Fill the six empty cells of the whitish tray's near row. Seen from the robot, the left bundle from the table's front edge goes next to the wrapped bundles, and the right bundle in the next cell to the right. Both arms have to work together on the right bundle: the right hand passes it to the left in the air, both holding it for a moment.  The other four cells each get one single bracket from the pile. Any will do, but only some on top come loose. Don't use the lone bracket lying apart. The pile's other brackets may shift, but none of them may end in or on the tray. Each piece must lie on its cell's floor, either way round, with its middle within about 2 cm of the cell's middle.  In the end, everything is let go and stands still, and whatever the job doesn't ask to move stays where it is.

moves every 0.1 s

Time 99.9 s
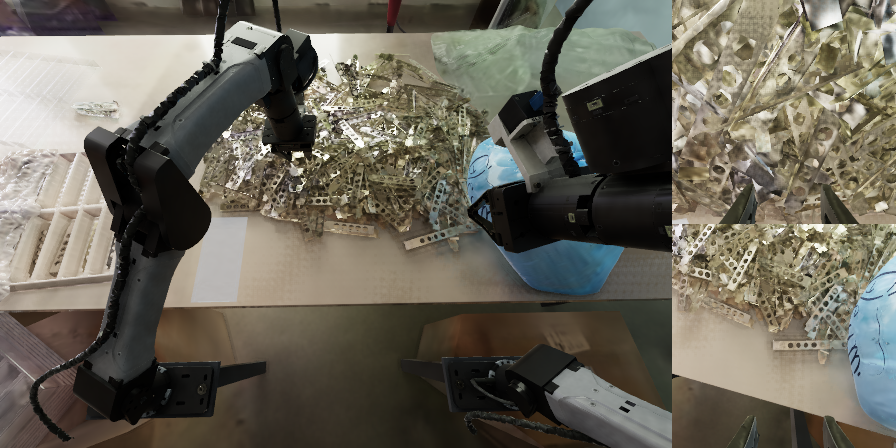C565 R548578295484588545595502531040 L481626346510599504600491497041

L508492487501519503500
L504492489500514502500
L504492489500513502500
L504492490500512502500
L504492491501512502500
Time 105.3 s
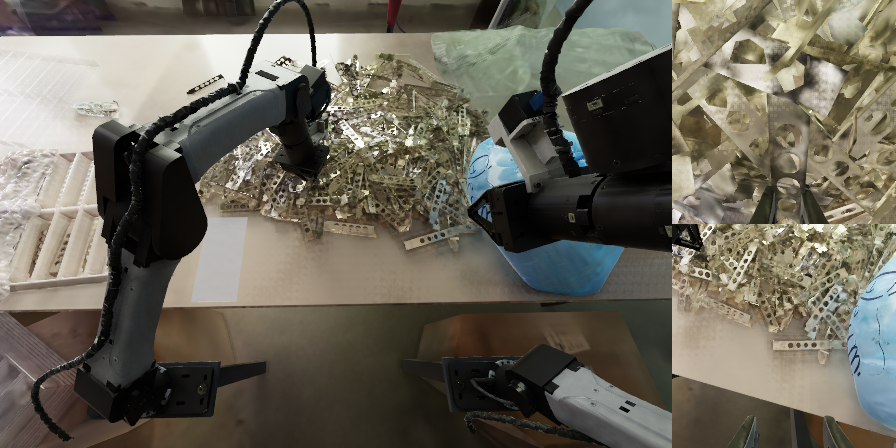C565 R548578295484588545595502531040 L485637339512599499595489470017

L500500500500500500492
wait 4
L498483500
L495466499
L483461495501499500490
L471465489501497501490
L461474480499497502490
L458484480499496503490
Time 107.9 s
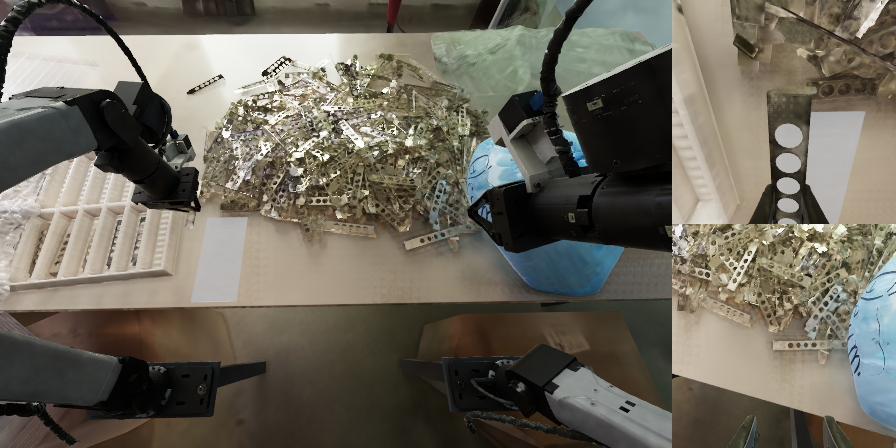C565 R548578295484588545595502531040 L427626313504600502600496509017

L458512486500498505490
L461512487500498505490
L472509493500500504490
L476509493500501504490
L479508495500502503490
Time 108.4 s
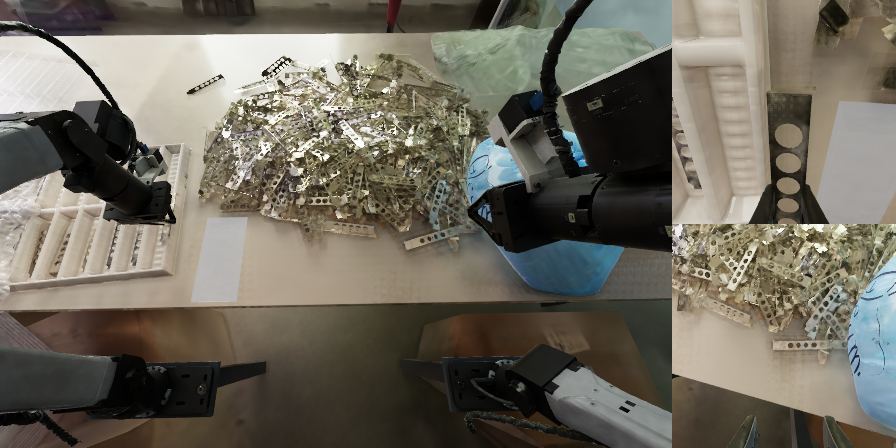C565 R548578295484588545595502531040 L415629308501600503599498515017

L479508494500502503490
L481507494500502503490
L485506496500502503490
L487506496499502503490
L488505497499502503490
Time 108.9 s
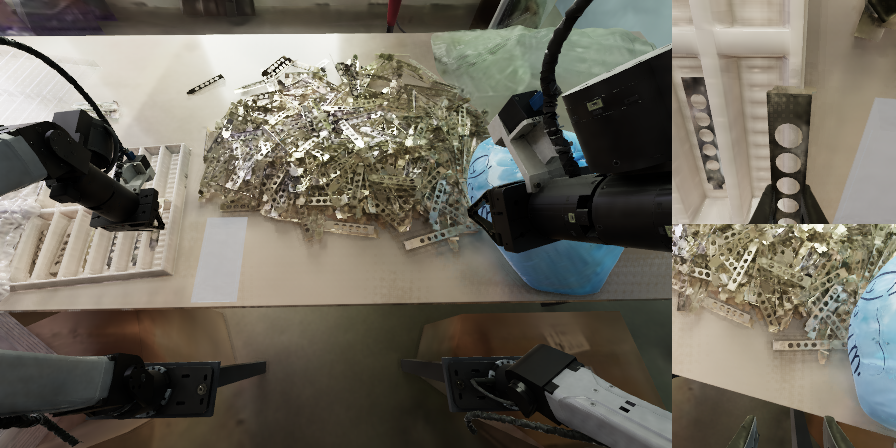C565 R548578295484588545595502531040 L409631306501600504599499516017

L488506497499502502490
L489506496
L489505496
L493504497499502502490
L495503499499502502490
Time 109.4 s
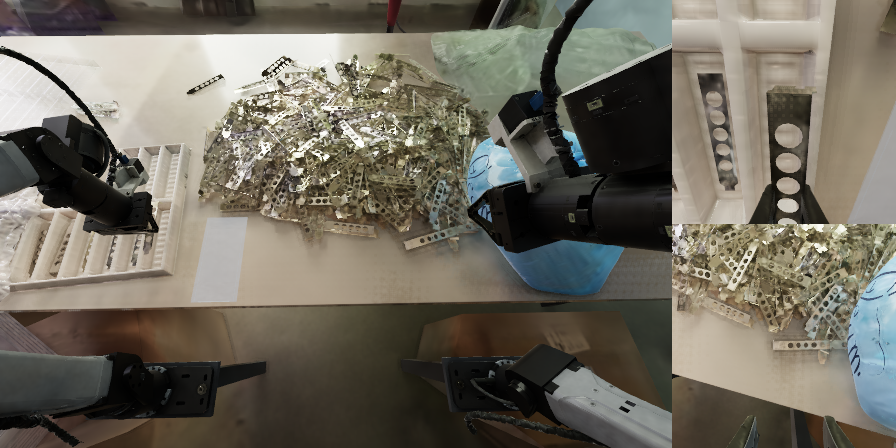C565 R548578295484588545595502531040 L406632305500600504599499517017

L497503499499502502490
L497503499498502502490
L497503499498502502490
L497503499498502502490
L498503499
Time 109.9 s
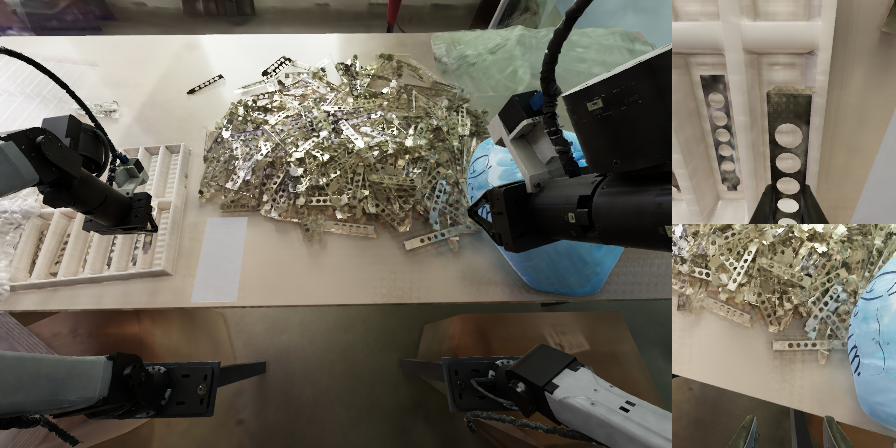C565 R548578295484588545595502531040 L405632305499600504599500515017

L499503499
L499503499
L500503499
L500502500
L501502500
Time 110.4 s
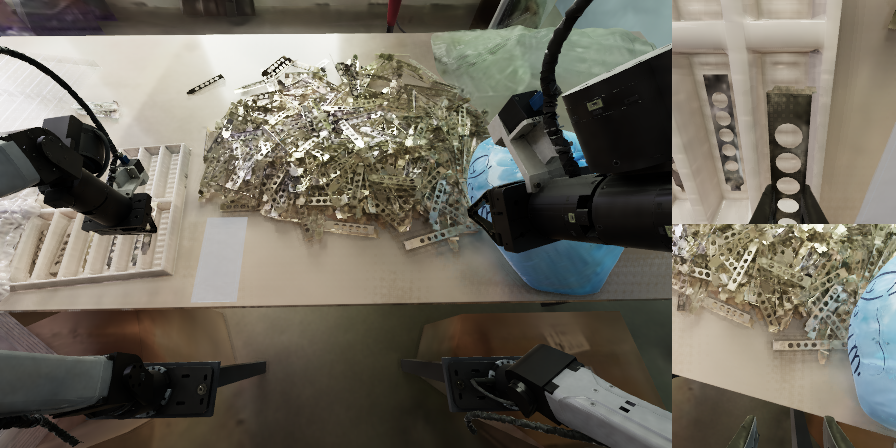C565 R548578295484588545595502531040 L405632305498600503599501515017

hold
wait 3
L500507501
L500514501500499500490
L500518499499499499490
L500520497
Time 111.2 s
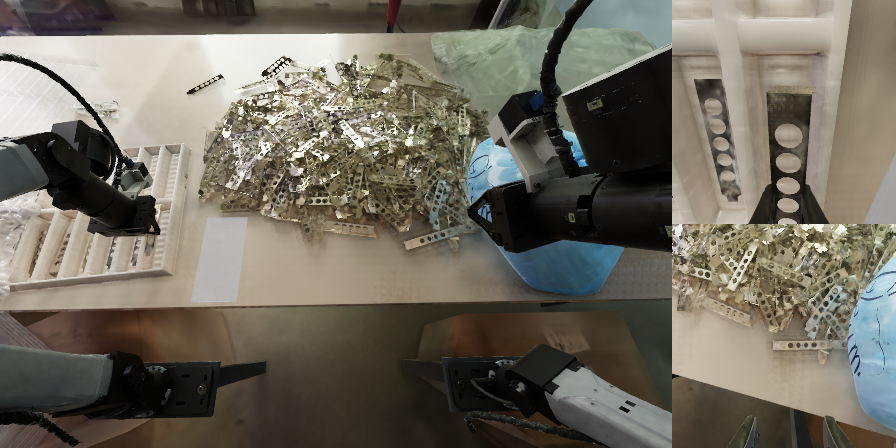C565 R548578295484588545595502531040 L405636305498600502599501515017

L500517497
L500513499499499500490
L500512499
L500512498
L501512497
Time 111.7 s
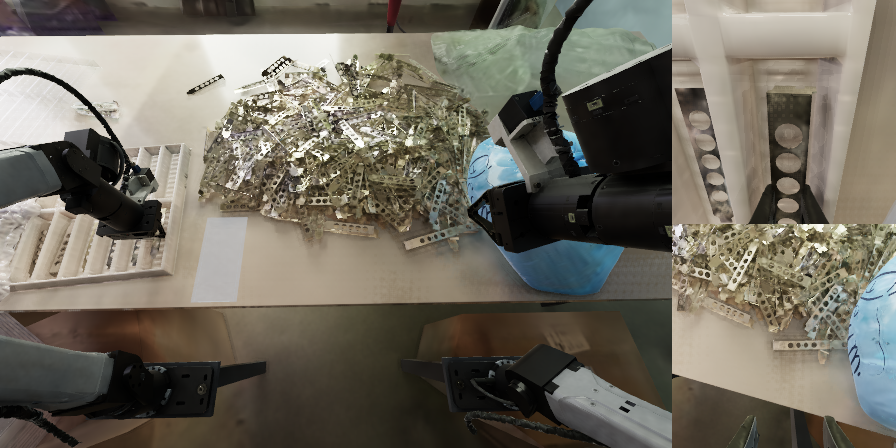C565 R548578295484588545595502531040 L405640305499600501599501515017

L501511497
L501508497
L500505497
L500504496
L501504496
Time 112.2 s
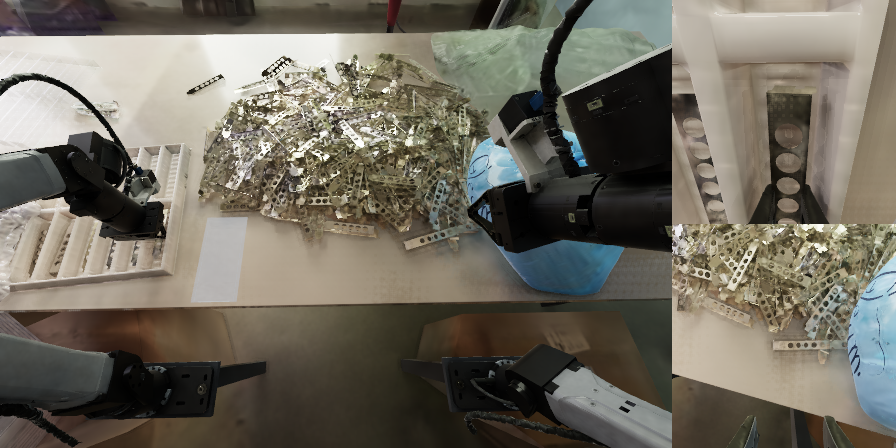C565 R548578295484588545595502531040 L405642305498600502599501515017

L501504495
L501503496
L500501497
hold
hold
hold
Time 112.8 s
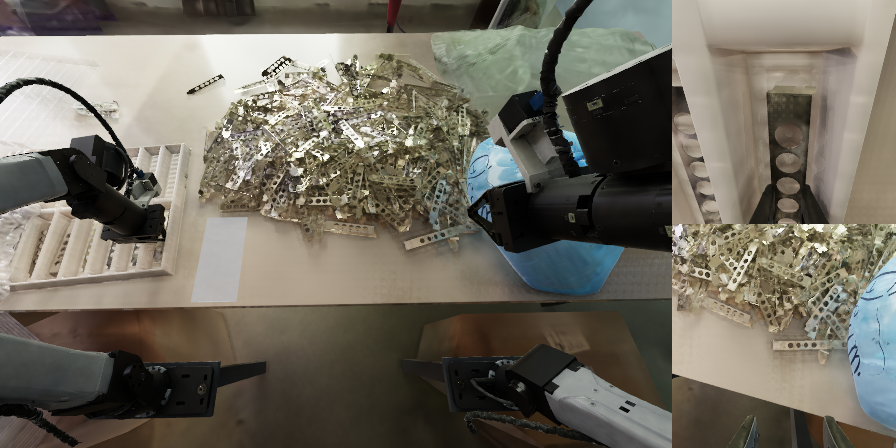C565 R548578295484588545595502531040 L405643304499600501599501515017

L500500500499500500514
L500500500499500500506
hold
hold
hold
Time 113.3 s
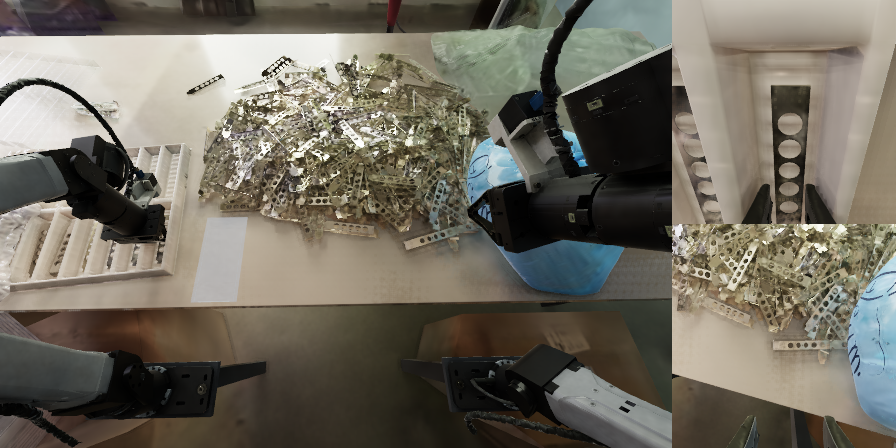C565 R548578295484588545595502531040 L405643304498600500599502515023

L500499502
L500498502
L500478502
L500458502
L496438502504500500500
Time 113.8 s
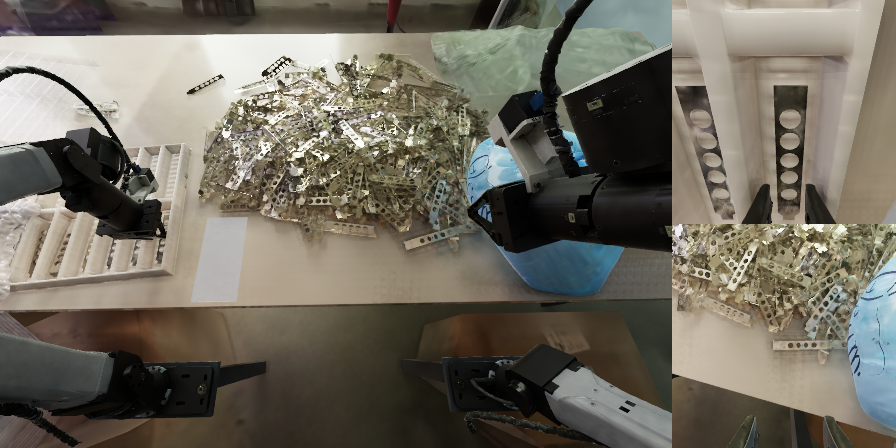C565 R548578295484588545595502531040 L404638305498600500599502515023

L492427499507500501500
L483428495512500501500
L475435493516501501500
L471446493519502501500
L470451498522504502500
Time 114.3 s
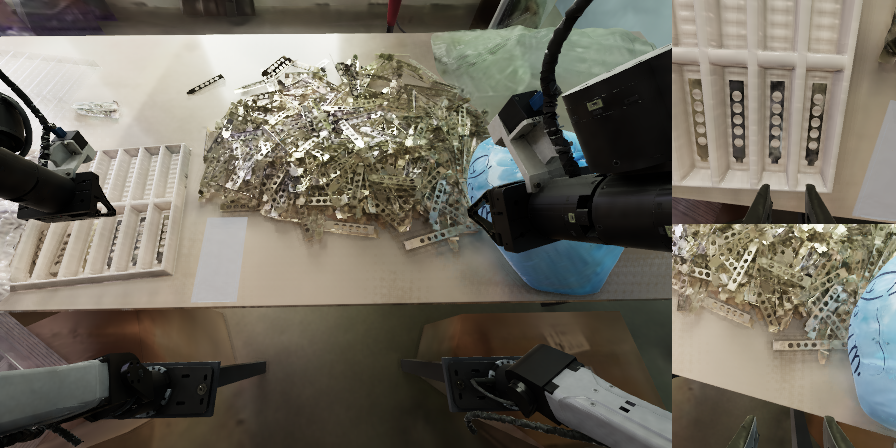C565 R548578295484588545595502531040 L394613306495598518598501521023

L471452504525506503500
L470450509528507504500
L481462512523507503500
L492473512516507503500
L501483512510507502500
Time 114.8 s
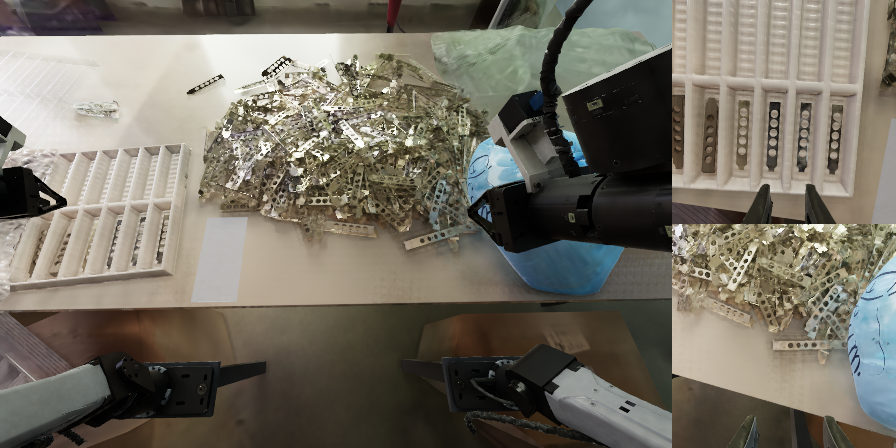C565 R548578295484588545595502531040 L384603306493593537598499521023

L503487510508506502500
L502487509507505502500
L501487509507504502500
L501488507506503502500
L500490505505502502500
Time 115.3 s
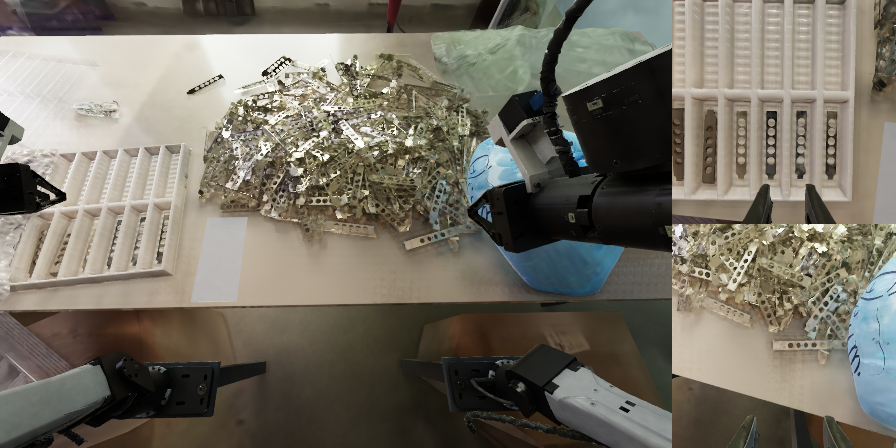C565 R548578295484588545595502531040 L384601308494591542599498517023

L500494503503501501500
L500498501
hold
hold
hold
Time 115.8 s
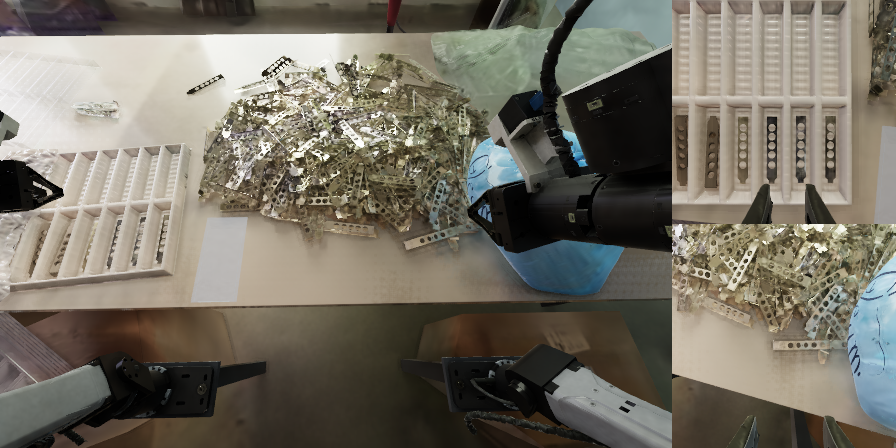C565 R548578295484588545595502531040 L385599309494589544599499516023

hold
hold
hold
hold
hold
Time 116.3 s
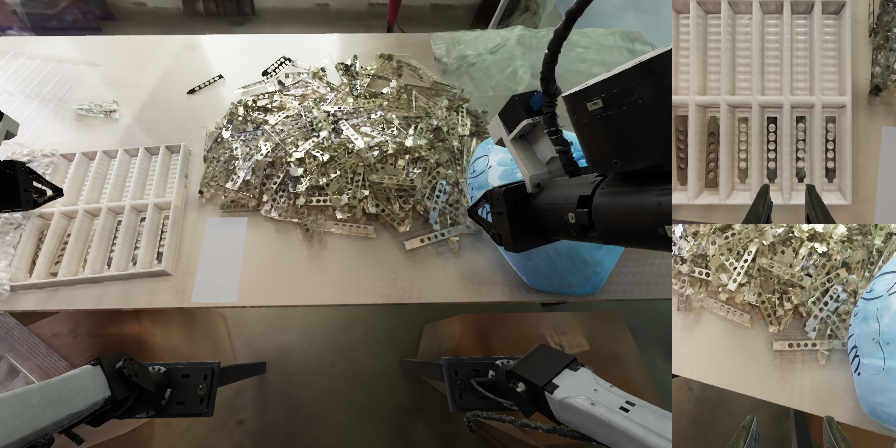C565 R548578295484588545595502531040 L385599309494589544599499516023

hold
hold
hold
hold
hold
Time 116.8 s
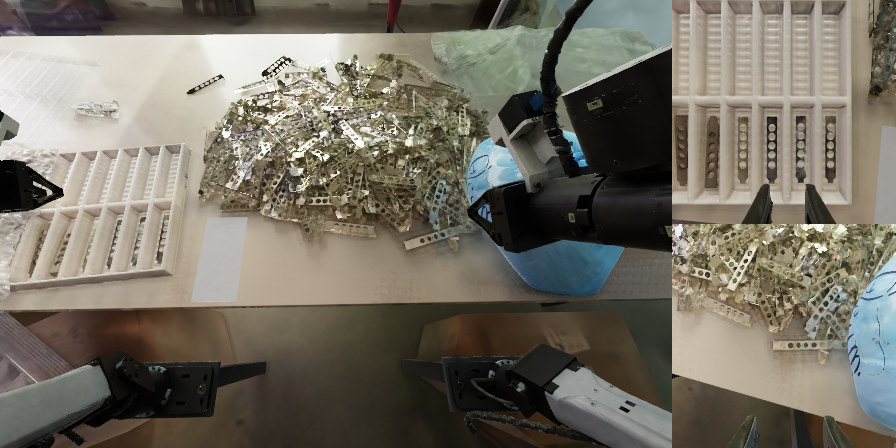C565 R548578295484588545595502531040 L385599309494589544599499516023

done
